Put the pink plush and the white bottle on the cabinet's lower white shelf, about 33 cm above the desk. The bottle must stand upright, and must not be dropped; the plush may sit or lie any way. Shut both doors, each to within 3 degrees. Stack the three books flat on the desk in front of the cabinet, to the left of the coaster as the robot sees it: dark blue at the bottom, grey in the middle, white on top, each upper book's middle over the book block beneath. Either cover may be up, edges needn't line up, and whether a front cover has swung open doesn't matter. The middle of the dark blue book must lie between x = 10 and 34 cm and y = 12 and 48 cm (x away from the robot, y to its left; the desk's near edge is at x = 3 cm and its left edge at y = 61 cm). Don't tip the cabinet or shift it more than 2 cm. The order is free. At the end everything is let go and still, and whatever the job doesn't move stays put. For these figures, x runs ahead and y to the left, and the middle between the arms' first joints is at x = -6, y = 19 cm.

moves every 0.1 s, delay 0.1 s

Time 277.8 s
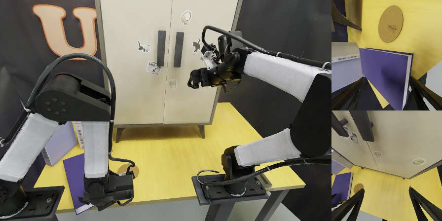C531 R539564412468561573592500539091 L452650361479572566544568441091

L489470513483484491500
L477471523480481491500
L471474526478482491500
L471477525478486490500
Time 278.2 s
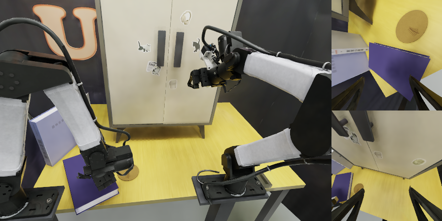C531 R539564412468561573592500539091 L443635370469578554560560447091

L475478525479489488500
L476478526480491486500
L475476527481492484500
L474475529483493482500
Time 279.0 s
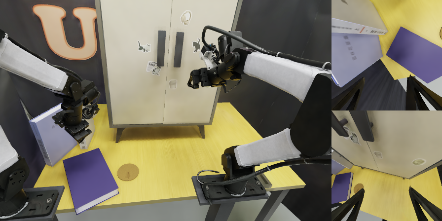C531 R539564412468561573592500539091 L411613391470593521584537459091

L466468533496497473500
L464472533498497472500
L462481530500498471500
L461485529503499470500
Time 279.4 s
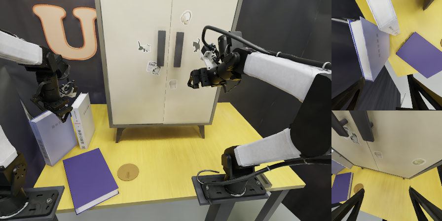C531 R539564412468561573592500539091 L392600401482597517592522469091

L472498527505500472500
L483509527507502475500
L501513520505504479500
L509509516505504483500
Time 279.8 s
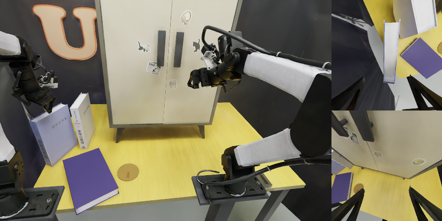C531 R539564412468561573592500539091 L379600405495598518596510473091

L513503514505503486500
L511502513504502487500
L510502512504502487500
L510502512504501488500
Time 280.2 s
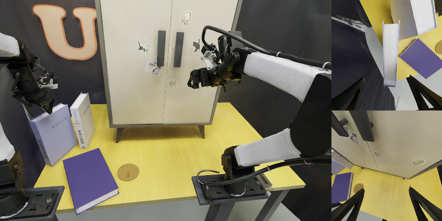C531 R539564412468561573592500539091 L380599407498598519596508472091

L511504509503501489500
L511502507502501490500
L509500506503501492500
L508499504502501494500
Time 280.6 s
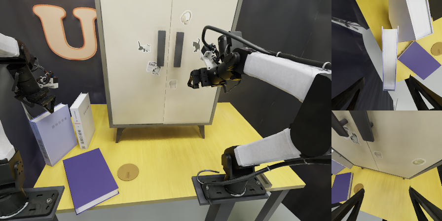C531 R539564412468561573592500539091 L381601408505598520596502471091

L506499501501501496500
L504500501
hold
hold
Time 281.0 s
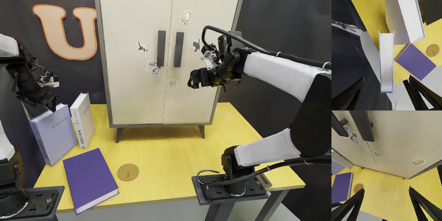C531 R539564412468561573592500539091 L382600409508597522596498471091

hold
hold
L499513501500500501488
L499525504500500501488
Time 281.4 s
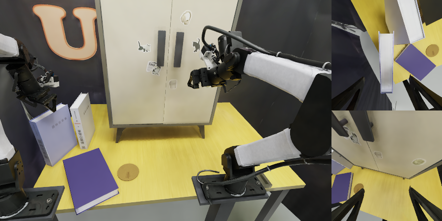C531 R539564412468561573592500539091 L382600410508597523596499471085

L502538505499500500494
L506550499495500499500
L508548497494500499500
L509543496495500499500
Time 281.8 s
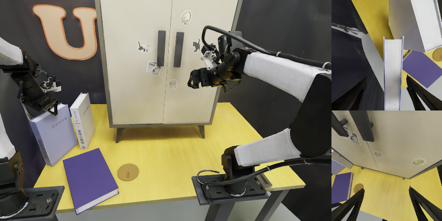C531 R539564412468561573592500539091 L381611414507597525596500471080

L509528495496500499500
L508518492496499499500
L507510492497499500500
L507509492
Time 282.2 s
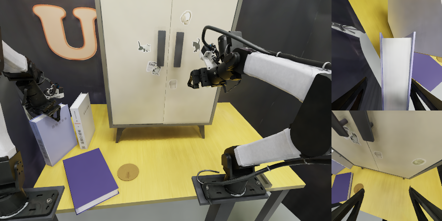C531 R539564412468561573592500539091 L381616415508597524595500470080

L507509492497499500500
L507509492497499500500
L505506494
L502503496
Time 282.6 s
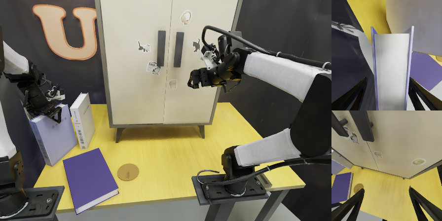C531 R539564412468561573592500539091 L383618413508597522595498470080

hold
hold
hold
hold
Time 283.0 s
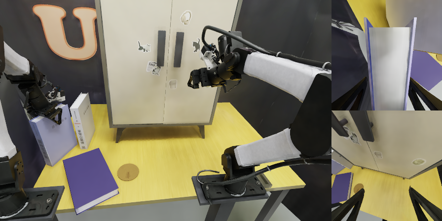C531 R539564412468561573592500539091 L383619413508598521596499471080

L500498501
L500498501
L500498501
L500498501
L500498501
L500498501
L500498501501500500460
L500498501501500500460
L500498501501500500460
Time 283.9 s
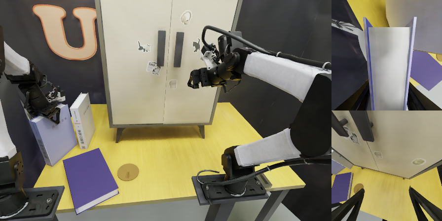C531 R539564412468561573592500539091 L383619413508597521596499471040

L500498500500500500460
L500498500500500500465
L500498500500500500465
L500499500500500500465
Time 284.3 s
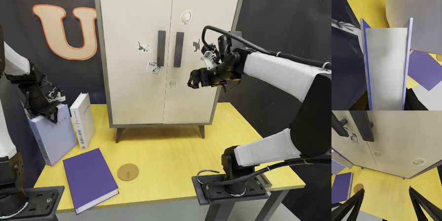C531 R539564412468561573592500539091 L383619413508597521596499471035

L500499500
L500498500
L497487500
L494475500501501501490
L483458498502503504490
L471443500506505507490
L470432497508506504490
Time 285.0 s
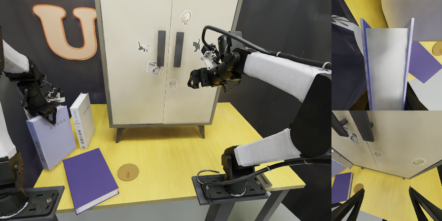C531 R539564412468561573592500539091 L383615406510599511595494469035

L472427493510505500490
L489438488509504493490
L506452486508503486490
L519468487506501480490
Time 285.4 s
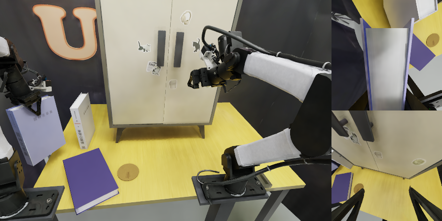C531 R539564412468561573592500539091 L378600398514599509594489468035

L525475489506500476490
L528484493505498473490
L532491494503498469490
L536500496501497465490
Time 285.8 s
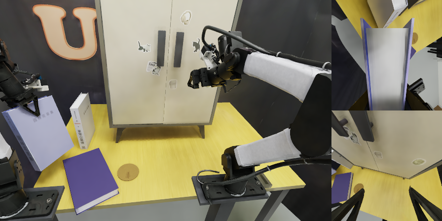C531 R539564412468561573592500539091 L385597391536593505590467471035

L539508496498497462490
L540514499496496459490
L540512500496495458490
L539509502497493458490
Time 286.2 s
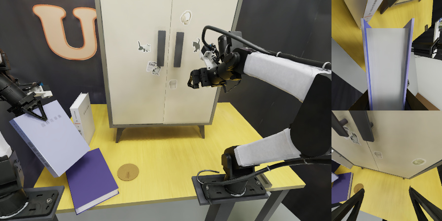C531 R539564412468561573592500539091 L396602386564577495574437477035

L539506503498492457490
L538509504497491458490
L536513505496490459490
L527529508497493468490
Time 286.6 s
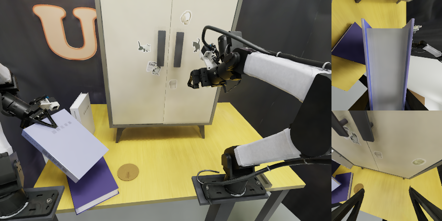C531 R539564412468561573592500539091 L407609382586549489547413487035

L518541510498496476490
L512551510500498485490
L507554510501499491490
L505547509501497493490
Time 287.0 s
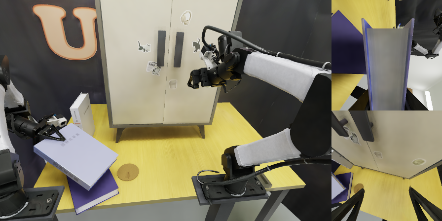C531 R539564412468561573592500539091 L410627382592535485534407488035

L505540507499496493490
L506528505498496493490
L506519504498495494490
L506508504498495494490
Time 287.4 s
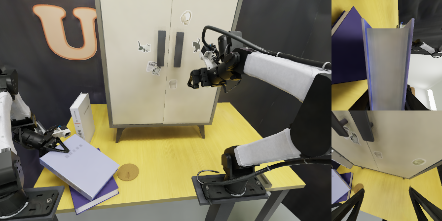C531 R539564412468561573592500539091 L410639383593534484532406488035

L505505504499495495490
L504504504499496495490
L504504504499496495490
L504504504499496495490
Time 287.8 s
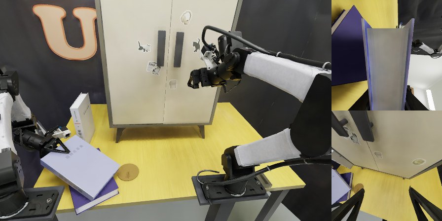C531 R539564412468561573592500539091 L411639383593533484532406488035

L504503504499496496490
L504502504500496496490
L502500504500497498490
L501499504
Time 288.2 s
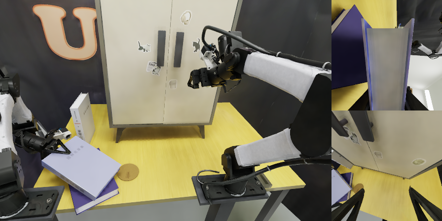C531 R539564412468561573592500539091 L411640383594530486529405490035

L501498503
L501498503
L501498502
L500498501
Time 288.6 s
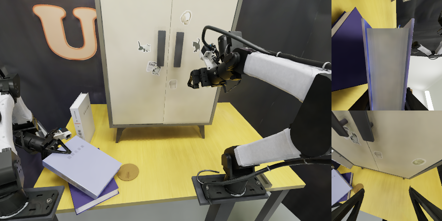C531 R539564412468561573592500539091 L412640384595530487529405490035

hold
hold
L500499498
L500499498
L500499498
L500499498
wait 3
L501502498501500504540
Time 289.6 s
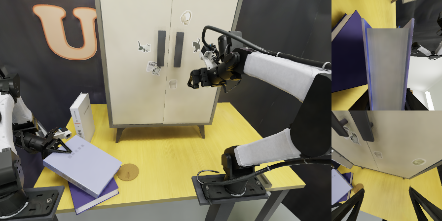C531 R539564412468561573592500539091 L412640384595530488529405490035

L501504498503500509540
L501506498505501515540
L500505500507502518519
L500505500506503521513
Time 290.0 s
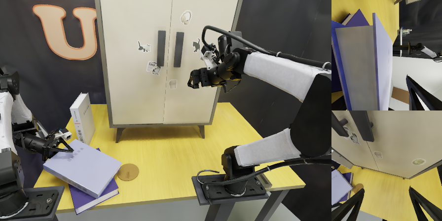C531 R539564412468561573592500539091 L413642383592539491538408486087

L498507500506502521500
L497508499505502522500
L497509499505501522500
L489508502504501520500
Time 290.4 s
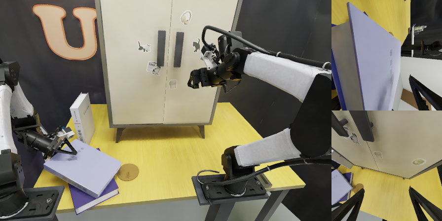C531 R539564412468561573592500539091 L414645383582557495555419478091

L481508505503501517500
L472510510504501516500
L466510513506501516500
L461509518507501517500
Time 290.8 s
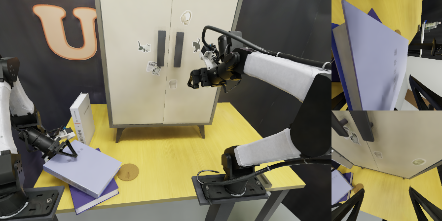C531 R539564412468561573592500539091 L412647382575565493563425478091

L455509523509501517500
L456494526508500516500
L460478526507500513500
L465459536506495516500
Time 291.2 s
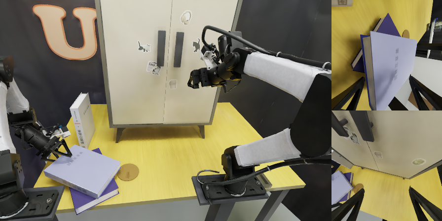C531 R539564412468561573592500539091 L403645386570571494569431479091

L464450549506491522500
L470447554503486526500
L479448555500484528500
L496449553499484529500
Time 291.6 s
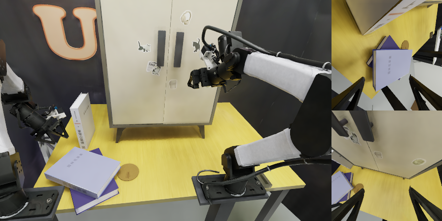C531 R539564412468561573592500539091 L398627401557582504581445482091

L506448553499484531500
L509446556501483533500
L506445561504482535500
L492450565508480534500
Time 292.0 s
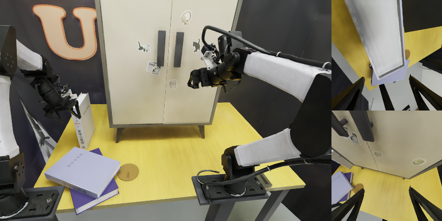C531 R539564412468561573592500539091 L407611416534594506594467490091

L481455567511478532500
L474478560510479527500
L473501551508481523500
L477510533504486517500
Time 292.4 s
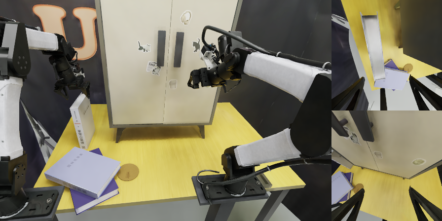C531 R539564412468561573592500539091 L407599432511598518599488502091

L480506522504491513500
L483498518506494510500
L485496518506496509500
L486496517506497508500
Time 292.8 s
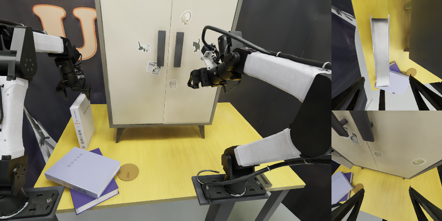C531 R539564412468561573592500539091 L406601434506598517599493508091

L487496517506497508500
L489499512504498507500
L492501507502498505500
L495502503501499503500
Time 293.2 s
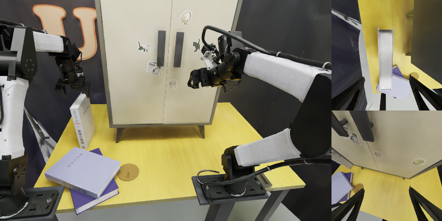C531 R539564412468561573592500539091 L403600437500598522600498510091

L498501502
hold
hold
hold
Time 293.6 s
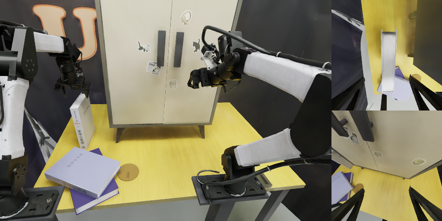C531 R539564412468561573592500539091 L402600438498597523599500510091

hold
L502513503500501500488
L502525506499502500488
L502539505497502499494
L501550501495501499500
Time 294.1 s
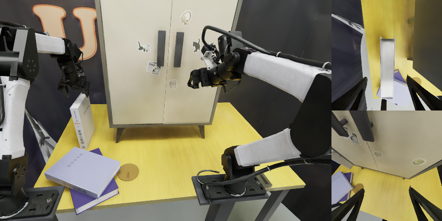C531 R539564412468561573592500539091 L403604443498596527600499510080

L500549498495501499500
L500543496495501499500
L500528494495501499500
L500517492496501499500
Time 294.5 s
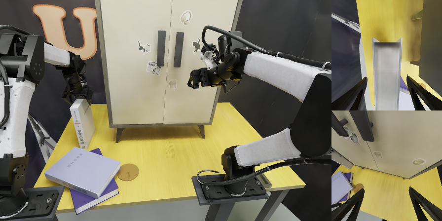C531 R539564412468561573592500539091 L402616445498597525600500510080

L500510492497501499500
L501508492497501499500
L500508491497501499500
L500508491497501499500
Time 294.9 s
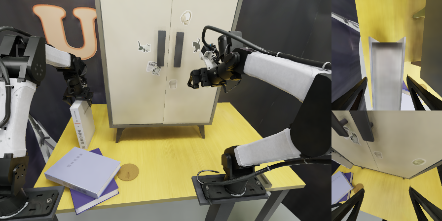C531 R539564412468561573592500539091 L402617444498597525600500510080

L500506493
L500502497
hold
hold
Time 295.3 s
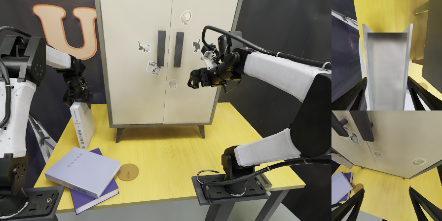C531 R539564412468561573592500539091 L403619443498597523600500509080

hold
hold
hold
L500499500500500500460
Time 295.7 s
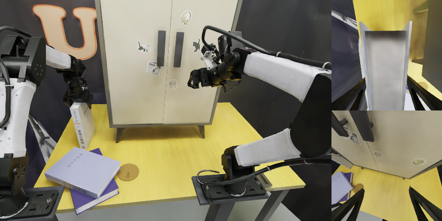C531 R539564412468561573592500539091 L403619443499597523600499509080

L500499500500500500460
L500499500500500500460
L500499500500500500460
L500499500500500500465
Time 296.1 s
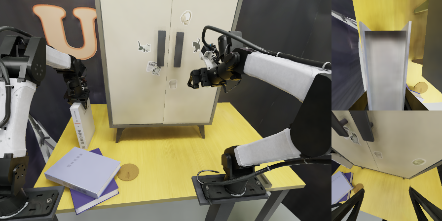C531 R539564412468561573592500539091 L403619443499597523600499509035

L500499500500500500465
L500499500500500500465
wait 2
L499488502501500501490
L499476504502500502490
L497461511508501506490
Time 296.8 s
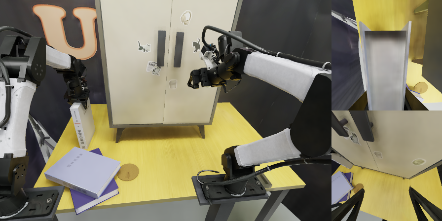C531 R539564412468561573592500539091 L403619442499598521600499509035

L496446520516502511490
L495433512519504518490
L495421500521505524490
L498420477517504527490
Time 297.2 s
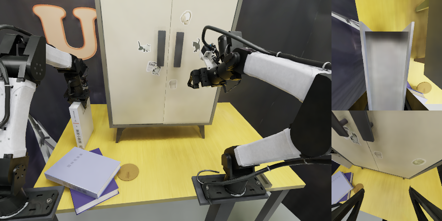C531 R539564412468561573592500539091 L403614440490596525599509504035

L499428463513503527490
L500444458510502527490
L501455458509501527490
L503462461508499527490
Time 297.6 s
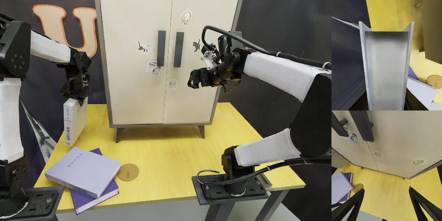C531 R539564412468561573592500539091 L407603423472592529595530497035

L506464465509498527490
L509464466511497528490
L510466465511496530490
L510468466512496531490
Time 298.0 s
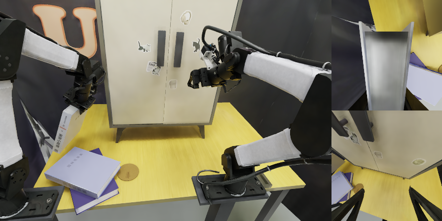C531 R539564412468561573592500539091 L415603407455585527586549487035

L510470471515496532490
L510471478518498531490
L510474484519499530490
L510481487519501529490
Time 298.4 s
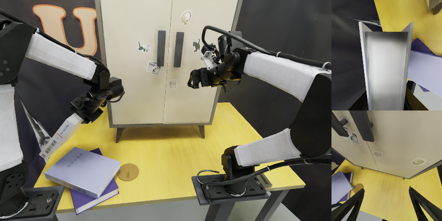C531 R539564412468561573592500539091 L423601393437572528571568484035

L511485489518504528490
L513485491519507526490
L514485492519509525490
L519491492518511523490
